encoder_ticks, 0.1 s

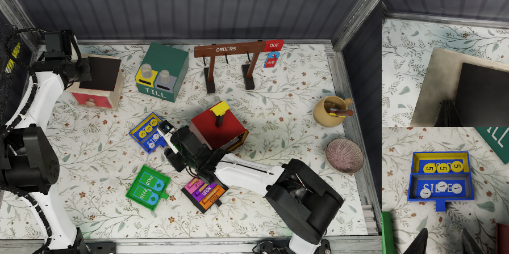R joints 49 108 58 3 4 3, 311 46 50, 48 47 -74, 70 -71 0, 38. L joints 3 122 101 -34 -3 -3, 551 344 124, 58 8 -81, 12 -99 -1, 0. Camera 1 2 928, 40 -1 -92, -1 -100 1
2600,3281,2709,2083,2093,2082,38,2079,3431,3202,1663,2015,2014,0

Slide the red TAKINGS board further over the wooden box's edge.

2599,3290,2719,2121,2090,2074,37,2078,3427,3197,1670,2030,2024,0
